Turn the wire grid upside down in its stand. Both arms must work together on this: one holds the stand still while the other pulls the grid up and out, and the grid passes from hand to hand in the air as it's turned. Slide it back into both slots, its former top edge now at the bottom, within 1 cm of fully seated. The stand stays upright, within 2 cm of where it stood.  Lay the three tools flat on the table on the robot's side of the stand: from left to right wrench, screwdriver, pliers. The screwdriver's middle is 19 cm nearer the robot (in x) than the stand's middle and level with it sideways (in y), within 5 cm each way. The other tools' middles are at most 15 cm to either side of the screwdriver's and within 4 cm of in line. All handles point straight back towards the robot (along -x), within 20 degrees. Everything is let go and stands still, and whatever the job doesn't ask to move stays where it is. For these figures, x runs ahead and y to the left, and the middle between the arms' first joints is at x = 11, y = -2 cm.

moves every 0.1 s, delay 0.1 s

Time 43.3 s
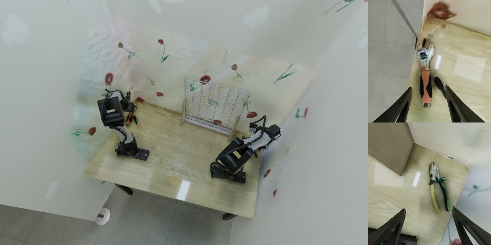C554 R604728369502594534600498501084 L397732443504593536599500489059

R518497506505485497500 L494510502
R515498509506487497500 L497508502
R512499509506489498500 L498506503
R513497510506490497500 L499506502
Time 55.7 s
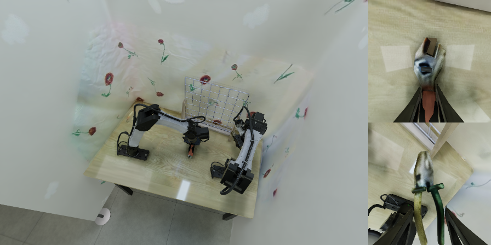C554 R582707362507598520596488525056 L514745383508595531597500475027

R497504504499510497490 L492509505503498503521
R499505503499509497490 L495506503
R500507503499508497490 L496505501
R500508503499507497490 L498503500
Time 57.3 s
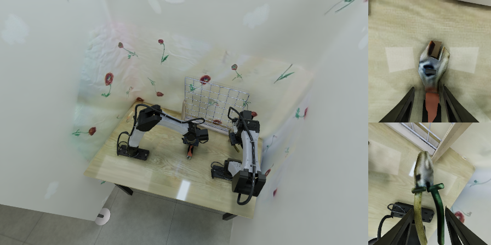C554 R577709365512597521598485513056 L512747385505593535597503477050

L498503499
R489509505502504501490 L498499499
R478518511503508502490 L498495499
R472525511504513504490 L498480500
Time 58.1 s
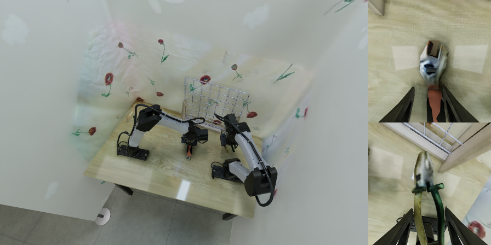C554 R565719370510596525599489504056 L507745385497594535597512477050

R486518501503514503490 L496454512496497493500
R489518498503514503490 L492460517495496492500
R489517499504514503490 L483469518493496495500
R487519498504514503490 L472474520492494497500
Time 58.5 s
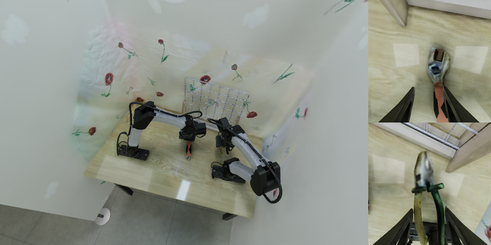C554 R559727370509596527600493494056 L501737390495595531598510484050

R492512498503512502490 L477479514494496498500
R495513499503512502490 L477481513494497497500
R494516500504511502490 L473482514493497498500
R493521498504510501490 L466481519492495498500
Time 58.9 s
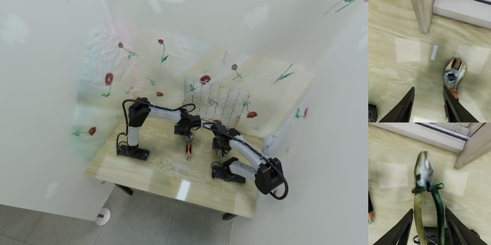C554 R555732369507595530599497485056 L491735396489596525599513491050

R496516497502509500490 L477482514494497497500
R501516499502508500490 L477483512494497496500
R502519501502506499490 L473485513494497497500
R503523500501504498490 L466484517493495497500
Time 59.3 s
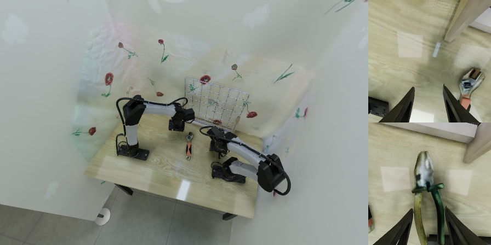C554 R553738368506595531598500480056 L482734401486597519599515496050

R503517499501503498490 L476484513495497496500
R504513500501502498490 L476485512495498496500
R504511501501502498490 L473486513495497496500
R504511501501501497490 L466486517494495496500
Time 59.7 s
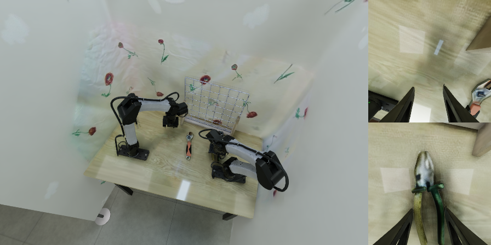C554 R552744368506595531598501478056 L472733407483598512599516503050

R505508500500501497490 L476486513496497495500
R505505500500501497490 L476487512497498495500
R505504499 L473487513496498494500
R505504499 L466487517496496494500
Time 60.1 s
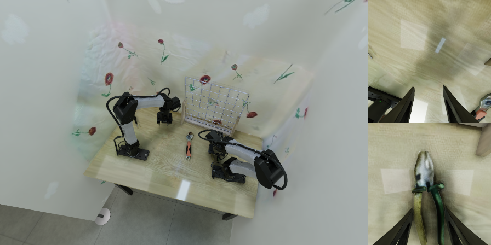C554 R552746368506594532597501478056 L460733413482598505598517511050

R504504499 L476487513498498494500
R504503498 L477488511498499494500
R505503498 L473488513498498494500
R505503498 L466488516498496494500
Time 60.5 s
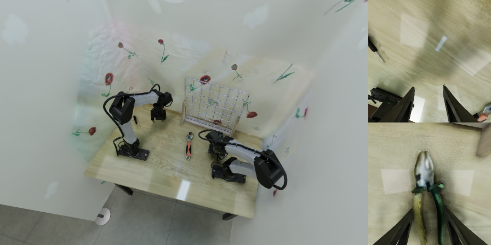C554 R552746369506594533597501478056 L451732418483599500597516517050

R504503498 L476488512499499494500
R504503498499501498522 L476488511500499494500
R504503498499501498522 L473488513501499493500
R504503498500501498518 L466488516501497493500
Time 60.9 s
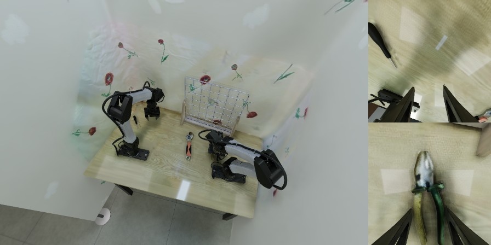C554 R553746368507594532597500477068 L440732423485599496596515523050

L476488512502499494500
R500497500 L477488513503500493500
R499495499 L473488515503499493500
R499492499 L466487519504497493500
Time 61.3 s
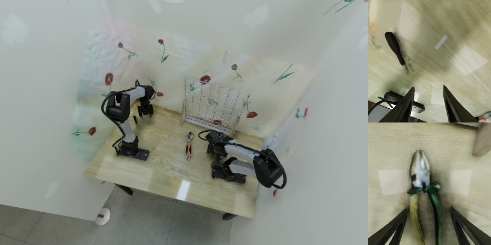C554 R554747368509594532597498476077 L429732427488599493595513529050

R498492500 L477487517505499494500
R496481503 L477487519506500494500
R496471504 L473487522507500493500
R494463508503500503500 L466488525507498493500
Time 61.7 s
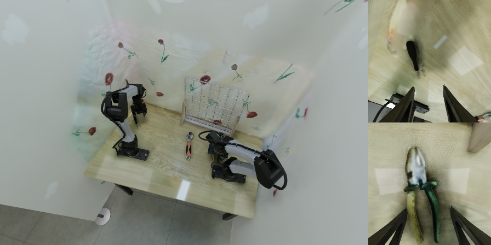C554 R556745366512595528597495476077 L416732429492599491593510536050

R491468511504500504500 L477488523507500495500
R499465514504504504515 L482494521507501495500
R508460513503508503515 L482499521508501495500
R506463514504507504507 L484499519507500495500
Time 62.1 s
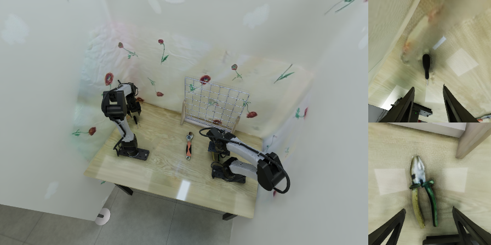C554 R558736367514595527595494471091 L407734433495600494591507540050

R511465515505510504500 L492499513505501496500
R520466512503513503500 L499499511505502497500
R519469511503512503500 L501498510505502497500
R519468510504512503500 L501496506504502497500
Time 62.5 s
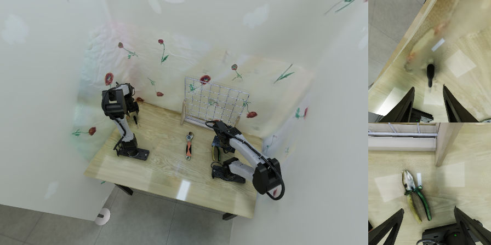C554 R565728369519595526589495455091 L405736436496600496591506540050

R523467506504514503500 L501496504503501497500
R519470505504512503500 L501495504503501497500
R520469504505512503500 L501494504503501497500
R521468501504513503500 L502495504503501497500
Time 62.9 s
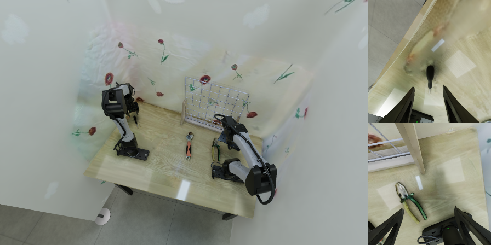C554 R573722369523595523581494441091 L405736435496600496592505540050

R519470502505512503500 L502495504503501498500
R515473503505510503500 L501495504
R513476502504508502500 L500495503
R511477502504506502500 L500495503
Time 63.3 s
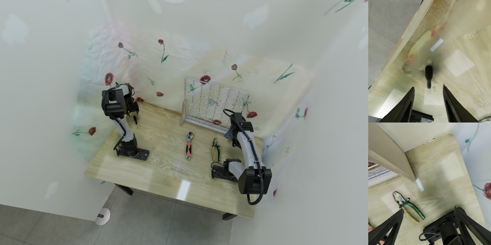C554 R581715368527594520569495428091 L405736436498600497592503539050

R509479502504505502500 L500495503
R507481502504504502500 L499495503
R504484503503502502500 L499495503
R503485503503502502500 L499496502
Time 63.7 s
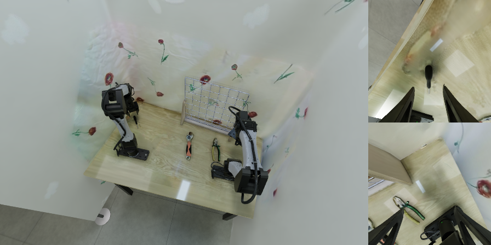C554 R585711366529594519562496422091 L405736436499600498592502539050

R503485503503502502500 L499497502
R504485503503502502500 L500498502
R504485504504502502500 L500499502
R502487504503500502500 L499499502
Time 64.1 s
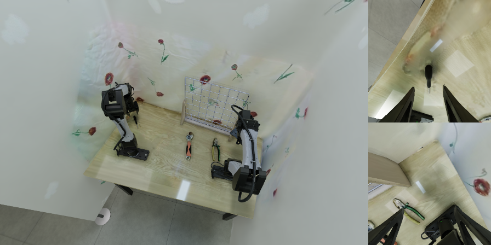C554 R587710366530594517559496419091 L405735436498600498592502539050

R499488504503499502500 L499499502
R498489504503498502500 L500499502
R497490504503498502500
R497490504503498502500
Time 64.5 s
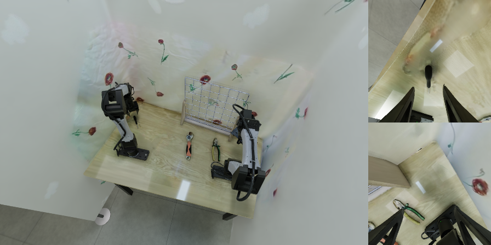C554 R588709366530594517558496419091 L405735436498600499592502539050

R497490505504498502500
R498492504503499502500
R499496502
R499498501
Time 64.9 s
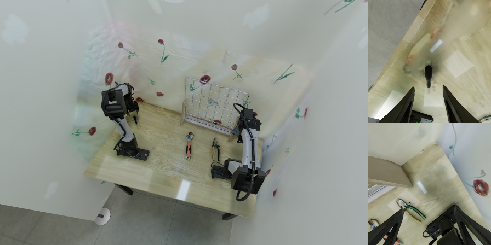C554 R587707367529594520559499419091 L405735436498600499592502539050

hold
hold
hold
hold
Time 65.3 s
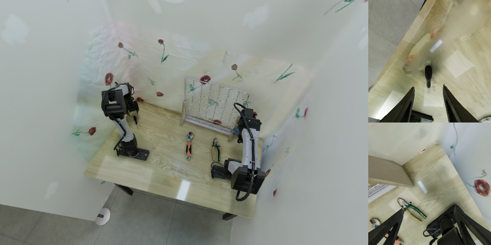C554 R587707367528594520559500419091 L405735436498600499592502539050

L499507500
L499514499
L499525496498501500500
L500535489495502499500
L501539484492501499500
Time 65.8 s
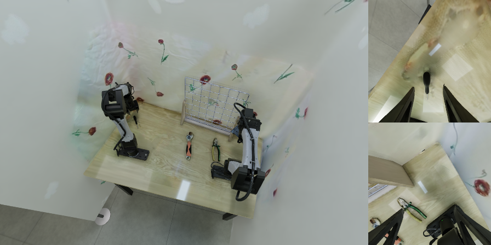C554 R587707367528594520559500419091 L405738441497600506592500538050

L501538482492501499500
L501529483493500499500
L501523483493500499500
L500518484493500499500
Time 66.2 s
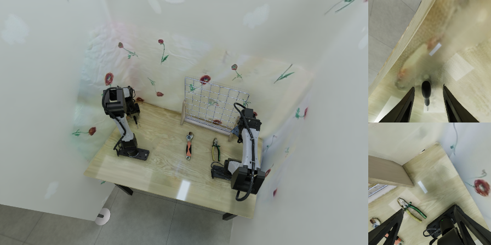C554 R587707367528594520559500419091 L405744440498600505593501538050

L501516485493500499500
L501515485493500499500
L501514485493500499500
L501514485494500499460
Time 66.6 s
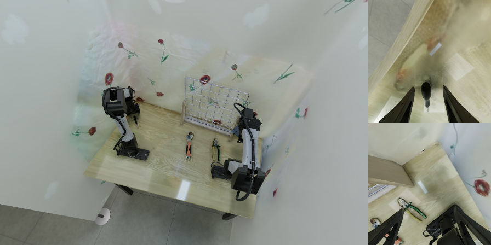C554 R587707367528594520559500419091 L405745440498600504593501537050

L500514485494500499460
L500511488495500499471
L500510489495500499482
L501510489495500499482
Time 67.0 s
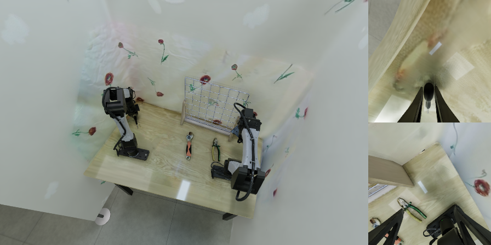C554 R587707367528594520559500419091 L405746439498600503593501537019

L500510490495499499482
L501503489495499499490
L500496490495500499490
L500478492496500500490
L500461497
L498452510505500501490
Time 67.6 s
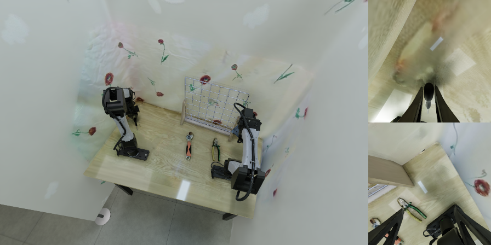C554 R587707367528594520559500419091 L406743433500600491593503537019

L497450516509500502490
L497463513508500502490
L498476511507500501490
L498484508505500501490
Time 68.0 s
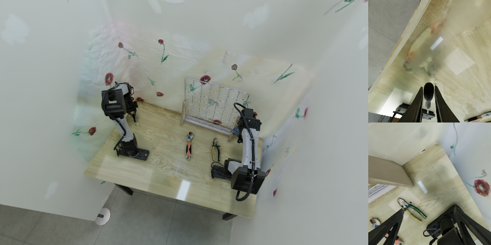C554 R587707367528594520559500419091 L405734435500600495593502537019

L498485507505500501490
L498485508505500501490
L498486508505499501490
L498488507505499501490
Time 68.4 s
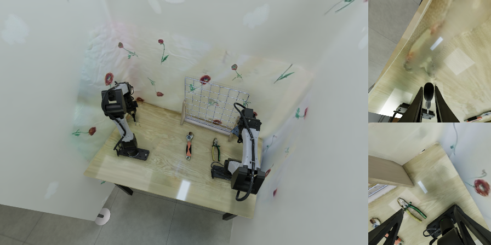C554 R587707367528594520559500419091 L405733436499600496593502537019

L499492503503499501490
L499496501
hold
hold
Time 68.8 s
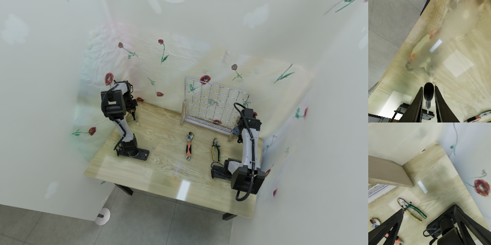C554 R587707367528594520559500419091 L405731437499600499593501537019

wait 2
L503500499500503500490
L507499498499506500490
L516499496498513500490
L523498494498520500490
L530498494498526499490
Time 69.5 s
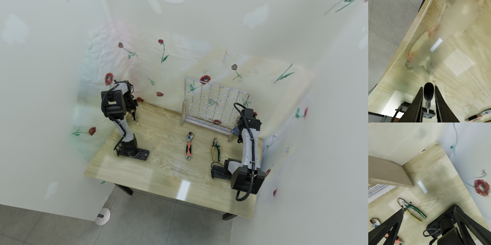C554 R587707367528594520559500419091 L407730436499600498595502532019

L531498492497528499490
L530500490497528499490
L530500490497529499490
L530500489497529499490
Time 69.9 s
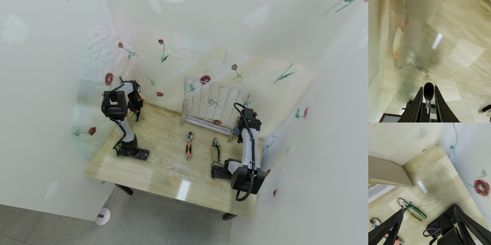C554 R587707367528594520559500419091 L416729434499600496600502506019

L529501487496529499490
L529501487496529499490
L528501487496529499490
L528501488497529498490
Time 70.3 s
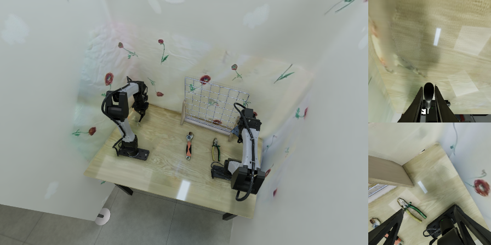C554 R587707367528594520559500419091 L427728430498600492597500475019

L528501488497529498490
L528500487497530498490
L528500487497530498490
L528500488497529498490
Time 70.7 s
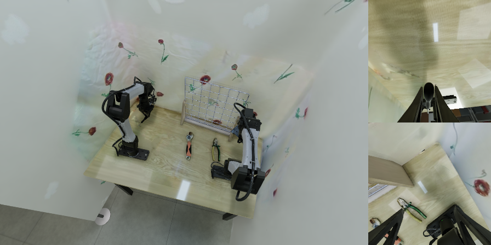C554 R587707367528594520559500419091 L435728427496599490585498448019

L528500488497529498490
L528500488497529498490
L528501488497529498490
L528502487496529498490
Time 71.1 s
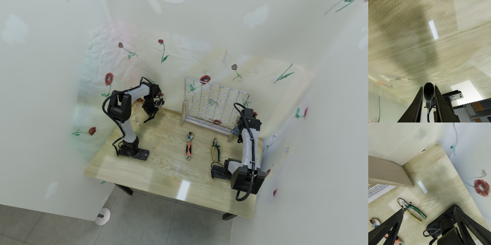C554 R587707367528594520559500419091 L443727424495599491570497429019

L528503487496529499490
L528505486495530499490
L528507485495530499490
L528508484494529500490
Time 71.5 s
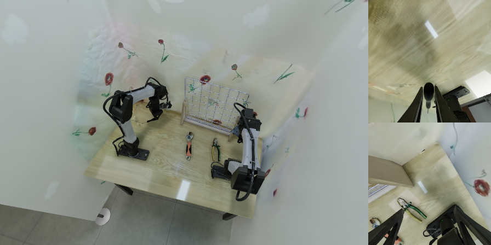C554 R587707367528594520559500419091 L453726420494599492543495410019

L528507484495529500490
L529508484495529500490
L529508484495529500490
L527508484495528500490
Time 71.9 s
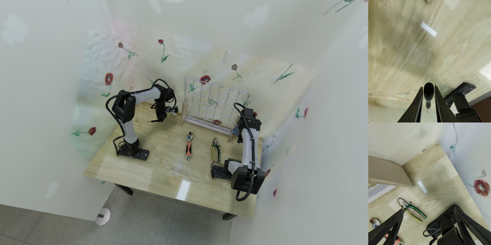C554 R587707367528594520559500419091 L462726416493599492516493401019

L524508485495525500490
L520508486495521500490
L513509490495515501490
L511509490496512501490
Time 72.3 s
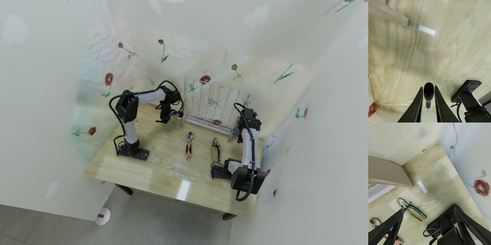C554 R587707367528594520559500419091 L468725413492599492495492400019

L510509490496511501490
L511509490496511501490
L512509491496511501490
L511509491496511501490
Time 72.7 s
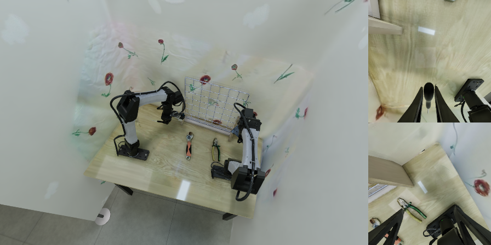C554 R587707367528594520559500419091 L471726411492599493486492401019

L511509490496511501490
L510509491496510501490
L508509492496507502490
L505509494496505502490
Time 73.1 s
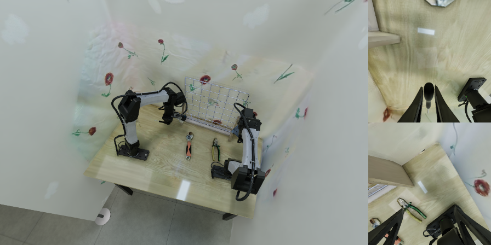C554 R587707367528594520559500419091 L473726410492599493479492403019

L503509494496504502490
L503509494496503502490
L503509494496503502490
L503509494496503502490
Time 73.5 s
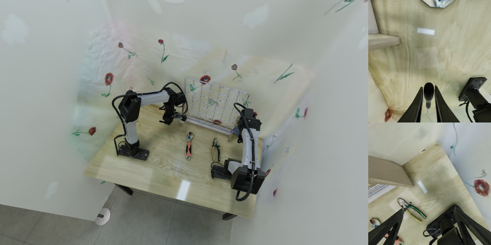C554 R587707367528594520559500419091 L474726410491599493478491403019

L502507495497502501490
L502504496
L501502497
L500502498
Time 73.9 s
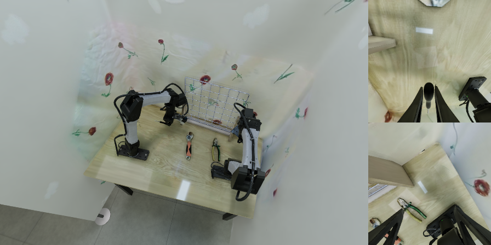C554 R587707367528594520559500419091 L474727409490599491476489404019

L500502498
L500502499
L499502499
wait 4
L498501499
L498501499
hold
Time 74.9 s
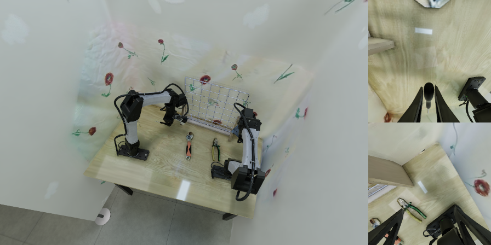C554 R587707367528594520559500419091 L474728409490599490476488404019

hold
L510500495500509500490
L520500489499517499490
L529501486499523498490
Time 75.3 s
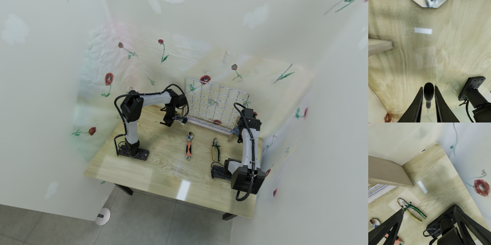C554 R587707367528594520559500419091 L476729406489599489470486406019

L534498487500525496490
L535496487500526495490
L536496486500527495490
L537497486500527495490
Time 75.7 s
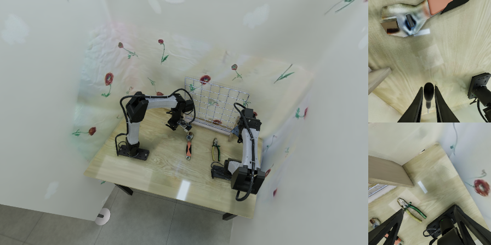C554 R587707367528594520559500419091 L484730401488599491448486416019

L537498484500527495490
L537498483500527495490
L537498483500527495490
L537499482500527494490
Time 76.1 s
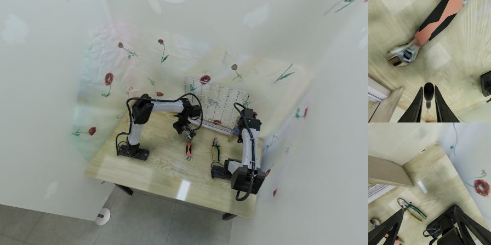C554 R587707367528594520559500419091 L494731394488599493426486434019

L537499481500527494490
L537500479500527494490
L538500478500527494490
L538501477500528495490
